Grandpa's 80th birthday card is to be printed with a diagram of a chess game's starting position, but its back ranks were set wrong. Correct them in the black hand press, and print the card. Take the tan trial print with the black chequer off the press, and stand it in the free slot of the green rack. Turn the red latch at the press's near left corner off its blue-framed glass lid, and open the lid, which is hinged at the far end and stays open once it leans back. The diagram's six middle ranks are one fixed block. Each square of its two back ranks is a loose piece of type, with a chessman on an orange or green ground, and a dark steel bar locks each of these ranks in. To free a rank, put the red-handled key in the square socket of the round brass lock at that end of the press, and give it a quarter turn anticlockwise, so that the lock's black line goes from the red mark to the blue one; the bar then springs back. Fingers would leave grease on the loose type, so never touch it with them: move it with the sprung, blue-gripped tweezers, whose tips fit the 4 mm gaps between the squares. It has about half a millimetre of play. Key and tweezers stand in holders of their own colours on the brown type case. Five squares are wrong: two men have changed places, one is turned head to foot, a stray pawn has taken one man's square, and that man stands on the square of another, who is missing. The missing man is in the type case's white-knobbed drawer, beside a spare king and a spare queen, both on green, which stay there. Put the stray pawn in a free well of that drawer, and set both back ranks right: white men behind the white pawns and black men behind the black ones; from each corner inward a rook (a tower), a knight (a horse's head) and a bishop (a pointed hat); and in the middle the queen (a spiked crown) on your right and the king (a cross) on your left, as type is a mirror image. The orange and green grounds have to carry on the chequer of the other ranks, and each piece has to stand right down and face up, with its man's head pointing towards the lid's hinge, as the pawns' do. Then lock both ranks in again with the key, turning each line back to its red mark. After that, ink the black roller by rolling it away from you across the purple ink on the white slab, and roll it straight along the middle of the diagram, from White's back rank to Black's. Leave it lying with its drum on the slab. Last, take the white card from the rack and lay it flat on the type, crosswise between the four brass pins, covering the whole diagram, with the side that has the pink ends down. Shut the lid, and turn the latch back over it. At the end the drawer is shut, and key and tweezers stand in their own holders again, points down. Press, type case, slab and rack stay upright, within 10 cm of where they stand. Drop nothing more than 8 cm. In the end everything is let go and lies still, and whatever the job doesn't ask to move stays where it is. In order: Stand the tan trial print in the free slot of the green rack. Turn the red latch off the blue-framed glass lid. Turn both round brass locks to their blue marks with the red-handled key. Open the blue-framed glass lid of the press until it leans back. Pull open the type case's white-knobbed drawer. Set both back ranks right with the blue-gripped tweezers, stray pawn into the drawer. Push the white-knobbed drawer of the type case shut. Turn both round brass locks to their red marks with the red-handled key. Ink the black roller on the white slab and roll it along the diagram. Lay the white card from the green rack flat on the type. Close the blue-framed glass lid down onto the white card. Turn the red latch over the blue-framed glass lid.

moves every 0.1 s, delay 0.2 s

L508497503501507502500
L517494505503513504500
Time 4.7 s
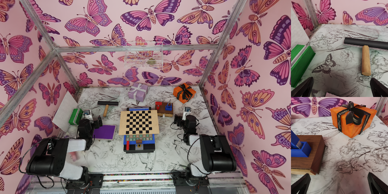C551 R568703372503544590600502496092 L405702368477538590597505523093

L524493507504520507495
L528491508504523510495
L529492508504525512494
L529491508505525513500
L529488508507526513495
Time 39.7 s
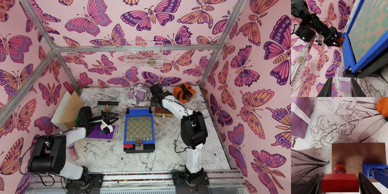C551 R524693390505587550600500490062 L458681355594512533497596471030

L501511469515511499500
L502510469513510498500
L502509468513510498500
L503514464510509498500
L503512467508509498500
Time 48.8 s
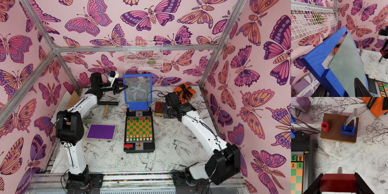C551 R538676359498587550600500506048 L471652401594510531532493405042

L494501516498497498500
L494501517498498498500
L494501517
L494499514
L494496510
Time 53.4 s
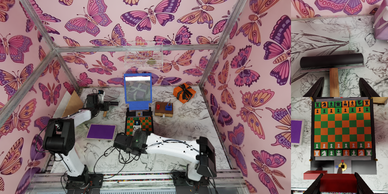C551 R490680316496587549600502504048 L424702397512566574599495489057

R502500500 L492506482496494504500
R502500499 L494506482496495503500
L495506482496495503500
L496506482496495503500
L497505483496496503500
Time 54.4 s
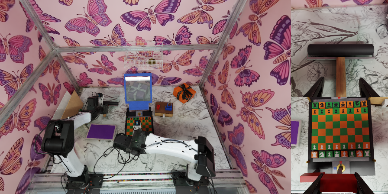C551 R490680316498587550600500503048 L420706392503570571600500496057

L499500491
L499501494
L500502497
L500503498
L500502499
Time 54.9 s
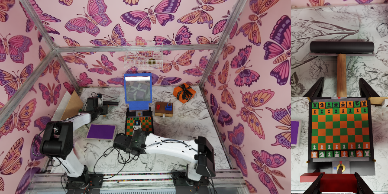C551 R490680316498587550600500503048 L420706390501571571600501498057

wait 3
R500502499500500499490
R500504498499499498490
R501507497
R501508497499499497490
R501507497499499497490
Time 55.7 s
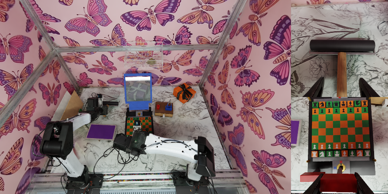C551 R490680316498587550600500503048 L420706389501571570600501498057

R501506498
R501505499
R502503500
R502503500
R502503500
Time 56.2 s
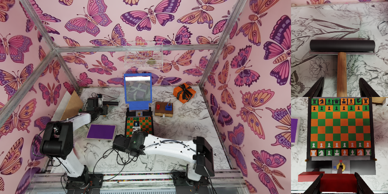C551 R490682315499587550600498504048 L420706389501571570600501498057

R502503500
R501503500
R501502500
hold
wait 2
R501501500
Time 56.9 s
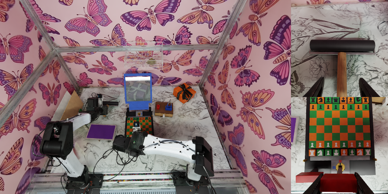C551 R490682315500587549600497504048 L420706389501571570600501498057

R501502501
R500503501500500499490
R498503501
R497503501500500499490
R497504502
R497504502
R497505501
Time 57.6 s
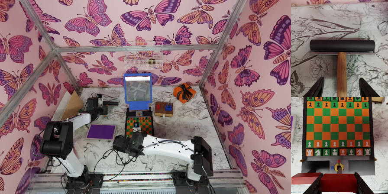C551 R491684315502587549600495504048 L420706389501571570600501498057

R498506501
R499507501
R500505501
R499503501
R500501501
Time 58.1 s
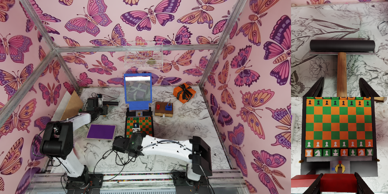C551 R490686315502587549600495504048 L420706389501571570600501498057

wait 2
R496501500500496501490
R493502500500492503490
R492502500500485503490
R492502499500479503490
R493502498499476502490
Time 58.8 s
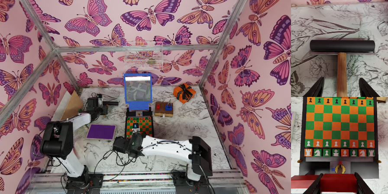C551 R490687315501587549600495508048 L420706389501571570600501498057

R493502497499474502490
R493502497498472501490
R493502496498471501490
R494502496498470500490
R494502495498470500490
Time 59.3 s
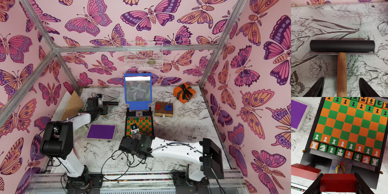C551 R490687315488586549595496532048 L420706389501571570600501498057

R494502495499469500490
R495502494499469500490
R495502494499469500490
R496502493499468500490
R496503493499468500490
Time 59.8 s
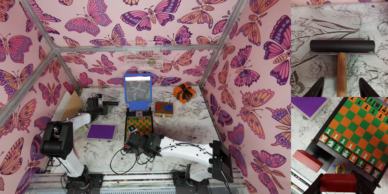C551 R490687315472587541578496563048 L420706389501571570600501498057

R497503492499468500490
R497503492499468499490
R498503492499468499490
R499503491499468500490
R499503491500468500490
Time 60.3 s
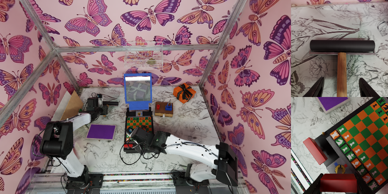C551 R490687315460587529553496585048 L420706389501571570600501498057

R500503490500469500490
R501503490500469500490
R502503491499469500490
R502503491499469499490
R503504491499469499490
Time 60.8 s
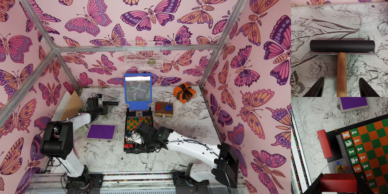C551 R490687314453587515522495597048 L420706389501571570600501498057

R502503492499469499490
R503503495501469498490
R502502498502470498490
R502503498502478498490
R502503497501485499490
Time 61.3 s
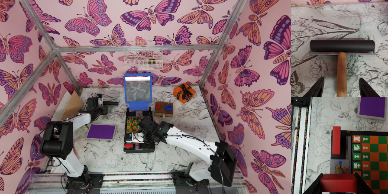C551 R490687314450587501493495600048 L420706389501571570600501498057

R502503497502490499490
R501503497502492499490
R501502498502493499490
R501502499502493499490
R501503499502493499490
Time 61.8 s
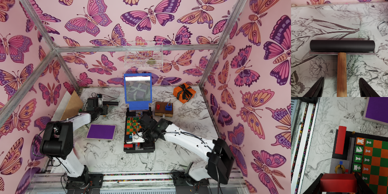C551 R490687314451587494480495598048 L420706389501571570600501498057

R501502499502494499490
R501503499502494499490
R501502499502495499490
R501501501503500499490
R500500502504506499490
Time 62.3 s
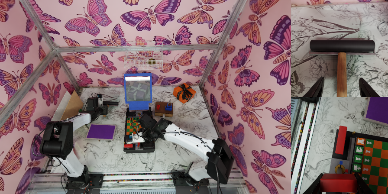C551 R490687314451587494478495597048 L420706389501571570600501498057

R501499501502509499490
R502498499501512499490
R503495498501509499490
R504491497500507499490
R505488497499505499490
R505484497499504499490
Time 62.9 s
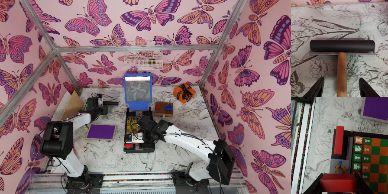C551 R490687314452587498485494599048 L420706389501571570600501498057

R504471501500506500490
R503460505500508501490
R502464515501515502490
R498474523501521505490
R498483528500525506490
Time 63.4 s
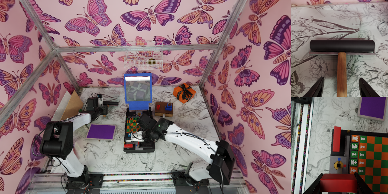C551 R491682315454589501489493599048 L420706389501571570600501498057

R496485531500528507490
R493484533501528508490
R490484535501529508490
R489483536501529509490
R489481537502529510490
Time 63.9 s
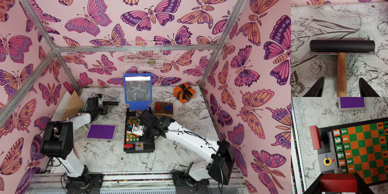C551 R494681323458590513515493599048 L420706389501571570600501498057

R489481537502529510490
R489480537503530510490
R489481538503530510490
R490481537503530510490
R491481538503530510490
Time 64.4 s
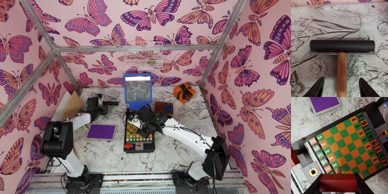C551 R493681333464590525545493589048 L420706389501571570600501498057

R492481538503530510490
R492481537504530510490
R493482536504530510490
R494483535503529509490
R495483536503530509490
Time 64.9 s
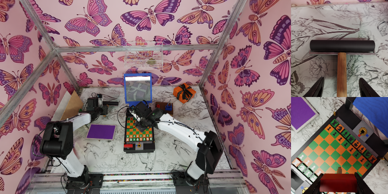C551 R493680343472589535571494570048 L420706389501571570600501498057

R497484535503530508490
R498485534503530508490
R499487534502530507490
R499488536502530507490
R499490537503529507490
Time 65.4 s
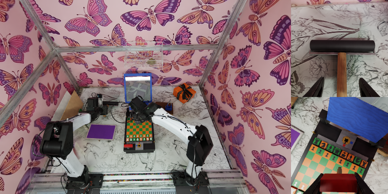C551 R492680354483589543589495545048 L420706389501571570600501498057

R500492535503527507490
R500492528503523506490
R499491525503519507490
R498490522504516507490
R497489521504514507490
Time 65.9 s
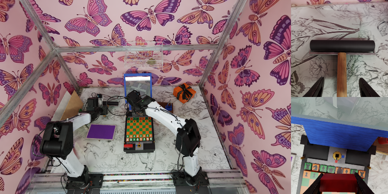C551 R491681365494589546598497518048 L420706389501571570600501498057

R497489517504511506490
R496491513504508506490
R496494510505506506490
R496494509505505506490
R496497509504505506490
